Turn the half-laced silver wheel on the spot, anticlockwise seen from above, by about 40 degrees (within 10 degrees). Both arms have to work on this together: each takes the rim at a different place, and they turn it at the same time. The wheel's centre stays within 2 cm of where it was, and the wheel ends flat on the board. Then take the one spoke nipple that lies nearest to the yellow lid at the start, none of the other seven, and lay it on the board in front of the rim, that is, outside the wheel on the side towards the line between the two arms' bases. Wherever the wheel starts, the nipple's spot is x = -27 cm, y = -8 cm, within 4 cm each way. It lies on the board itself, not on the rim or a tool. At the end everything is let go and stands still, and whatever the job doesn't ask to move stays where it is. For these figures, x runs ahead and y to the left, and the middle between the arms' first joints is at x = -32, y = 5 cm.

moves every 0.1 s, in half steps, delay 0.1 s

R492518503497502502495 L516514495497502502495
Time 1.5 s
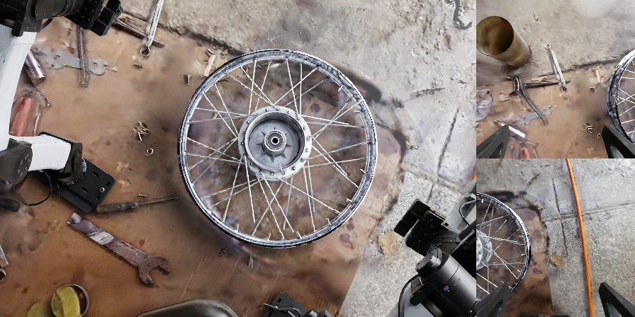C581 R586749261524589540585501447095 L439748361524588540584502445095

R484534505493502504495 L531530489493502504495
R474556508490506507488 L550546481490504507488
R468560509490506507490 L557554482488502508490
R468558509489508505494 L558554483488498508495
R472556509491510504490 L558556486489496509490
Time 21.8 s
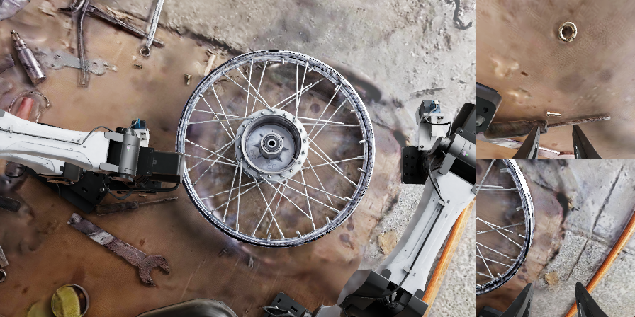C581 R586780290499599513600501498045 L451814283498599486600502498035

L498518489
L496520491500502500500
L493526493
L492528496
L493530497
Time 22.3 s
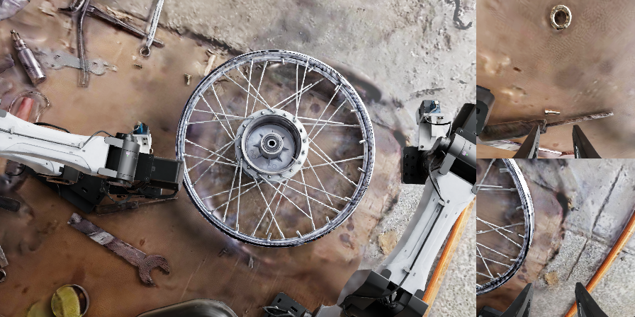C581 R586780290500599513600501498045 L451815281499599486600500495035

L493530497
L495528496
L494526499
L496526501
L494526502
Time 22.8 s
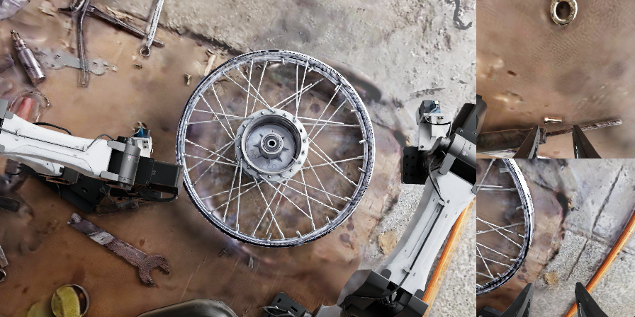C581 R586780290500599513600501498045 L451819280499599485600500495035

L494526502
L494524502
L494524502
L494524502
L494524502
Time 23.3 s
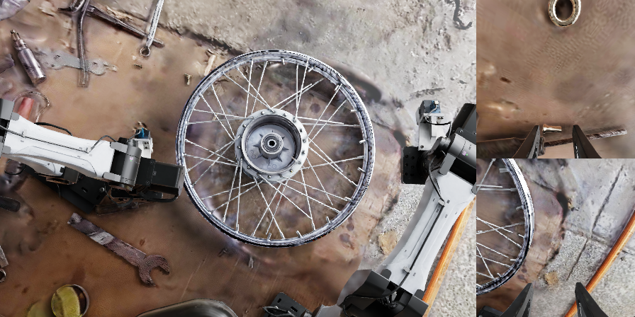C581 R586780290500599513600501498045 L451821280499599485600500495035

L492524503
L492524503
L500500500500500500500
L500500500
L500498500
hold
L499500498
L496500498
L496500498500500500495
L497500499500498500495
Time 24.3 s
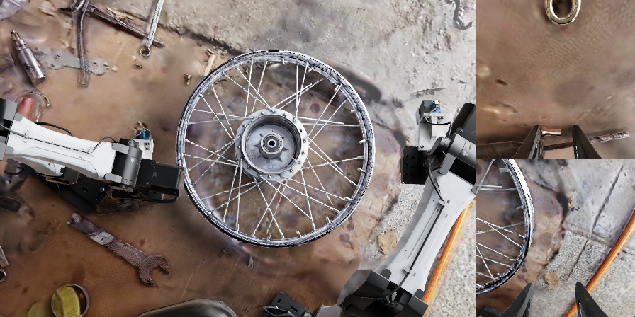C581 R586780290500599513600501498045 L451822280500599485600500494033

L497502499500498500491
L498502501500498500491
L497502502500498500491
L497502502500498500491
L497502502500498500491
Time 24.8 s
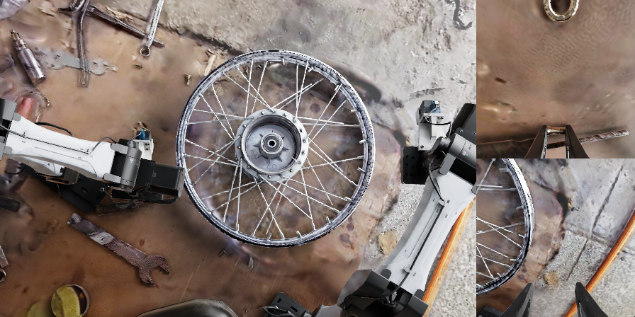C581 R586780290500599513600501498045 L452822280500599485600499494019

L496504501501498502492
L496504501501500502495
L496504501501500502495
L497490502501500502506
L498478504
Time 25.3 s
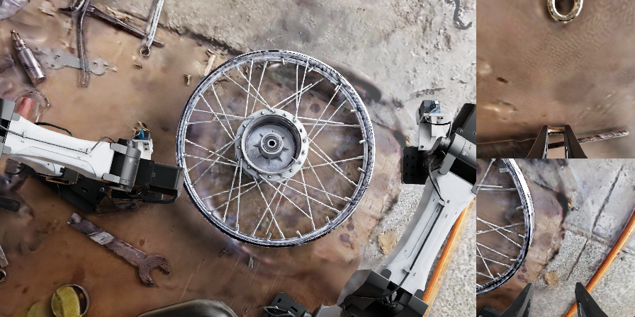C581 R586780290500599513600501498045 L451822280500599485600499495018

L500448507
L508420509
L510432508
L498462508
L486490507500504507500
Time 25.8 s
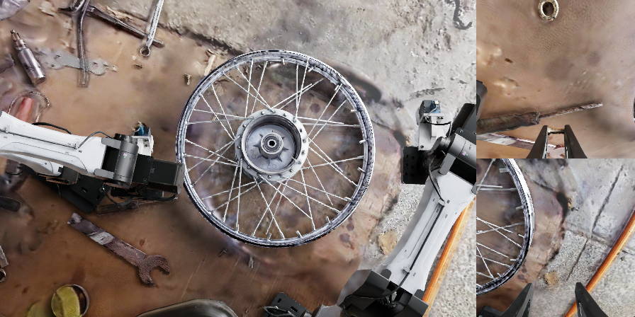C581 R586780290500599513600501498045 L453812280502599485600497496018

L490496507501504504500
L498496504
L501496504
L502496503
L504496502
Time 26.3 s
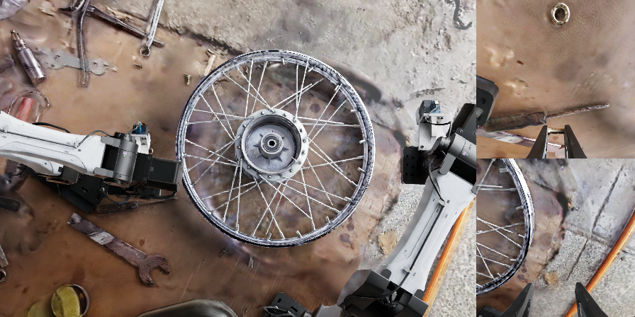C581 R586780290500599513600501498045 L451812281499599485600500495018

L504496499
L504496499
L504496499
L504496499
hold
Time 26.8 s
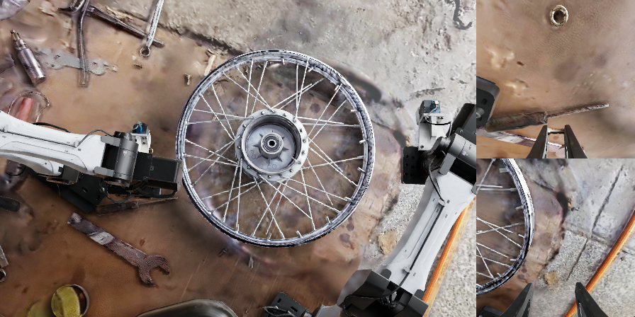C581 R586780290500599513600501498045 L451812281500599485600500494018

hold
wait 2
L502498492501504502500
L506494484501510502500
L515488464502524503500
L521486448503536505500
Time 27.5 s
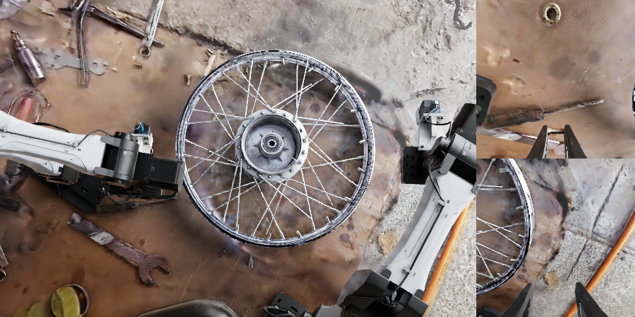C581 R586780290500599513600501498045 L453810280500599485600499492018

L523484437506546506500
L524482434506550506500
L525482436509552506500
L527484439511552505500
L532490443512554504500
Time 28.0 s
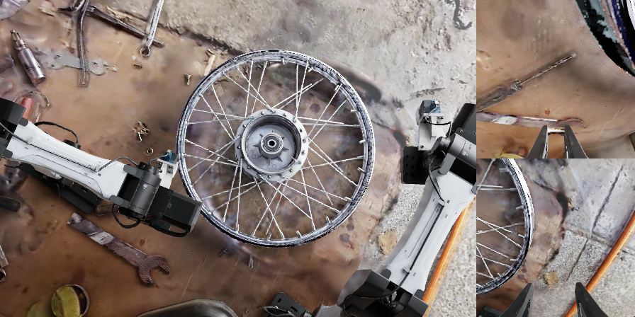C581 R586780290500599513600501498045 L460805265494599487592500460018

L535494448512554504500
L544502454514556503500
L550506460514556503500
L555512467514558503500
L558514472514560503500
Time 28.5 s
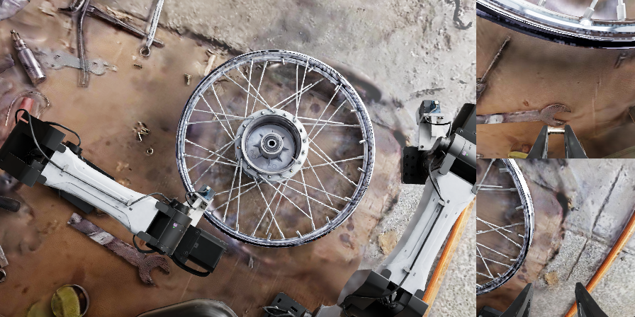C581 R586780290500599513600501498045 L472803253491599493574502433018

L560520478516562502500
L561522479516562502500
L560526482516562502500
L561526484514562500500
L561528484514564500500
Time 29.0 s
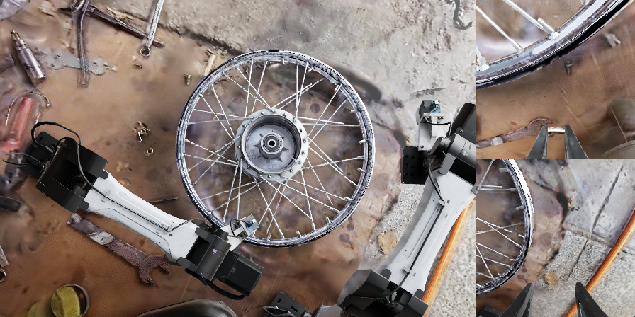C581 R586780290500599513600501498045 L487804247492600500547504412018

L564528484516564499500
L569532481514558500500
L572536482514552500500
L547532491514538503500
L541546493512524504500
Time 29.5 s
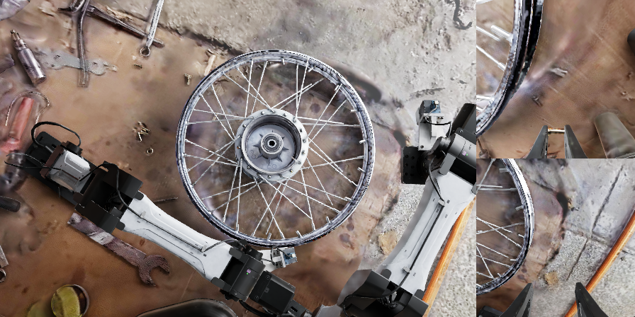C581 R586780290500599513600501498045 L503808241496600505518505402018

L539556491511514505500
L545562485509510503500
L534566490509506503500
L518562498509504503500
L508554504509502503500
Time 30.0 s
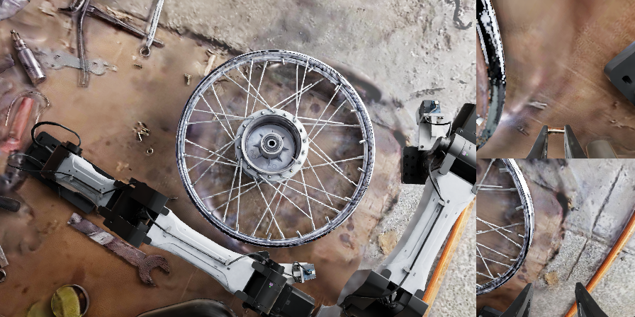C581 R586780290500599513600501498045 L509815238495600506512507401018

L508550504508502502500
L507546503506502501500
L507542503
L505538504
L503538505
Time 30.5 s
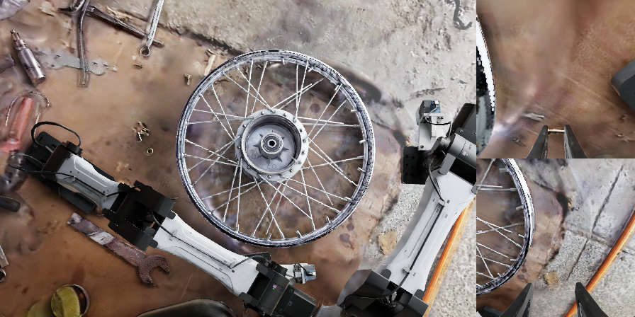C581 R586780290500599513600501498045 L510818238495600507512508401018

L500538507506502501514
L498538508507500503510
L498536508507500503505
L500532507506500501500
L500528507506500501500
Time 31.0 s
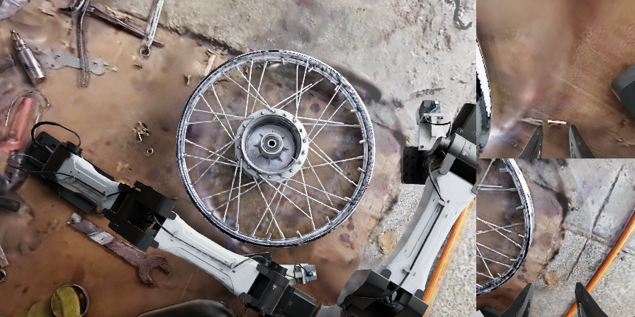C581 R586780290500599513600501498045 L510820238495600507511508401028

L497522507
L499510503
L499494503
L499480503
L493440507
L486400512
L485364510498500494500
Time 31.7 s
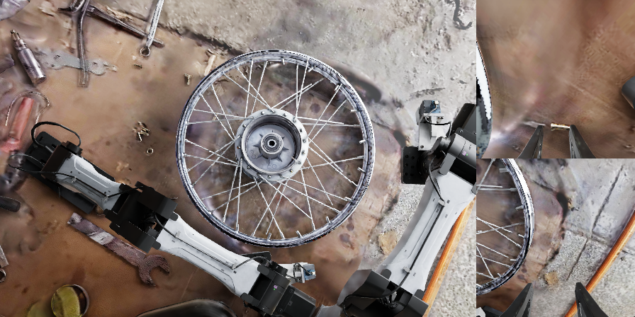C581 R586780290500599513600501498045 L510819239494599509511510401028

L483338511494500487500
L483364511494500487500
L487396509495500489500
L488436508496500493500
L491462504
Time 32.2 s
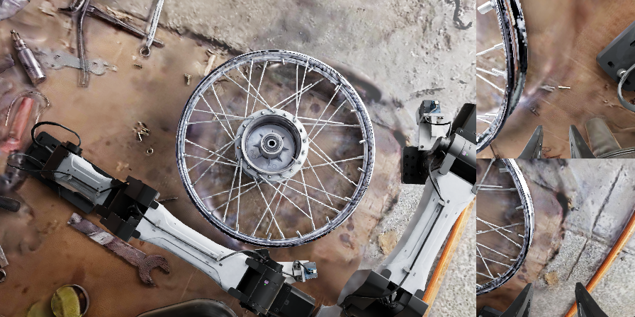C581 R586780290500599513600501498045 L509802240498600508512508401028

L494466502
L494466502
L496466501
L497470499
L499480498
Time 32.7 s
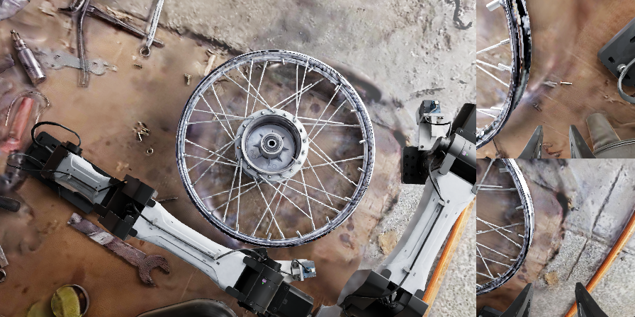C581 R586780290500599513600501498045 L508800240498600508512508401028

L501492497
hold
L501506497
L501506497
L502504499
L502504499
L502504499
L502504499
L501504497
L501504497
L502504499
L502504499
L502504499
L502504499
L502504499
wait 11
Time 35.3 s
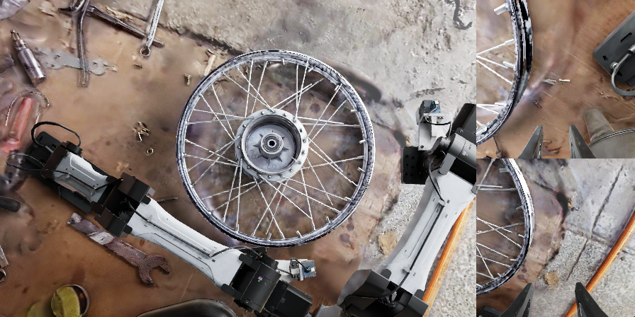C581 R586780290500599513600501498045 L508798240500600506512506401028

hold
hold
hold
hold
hold
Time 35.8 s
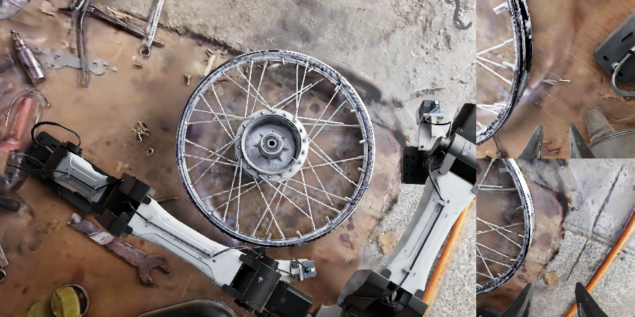C581 R586780290500599513600501498045 L508798240500600506512506401028

done
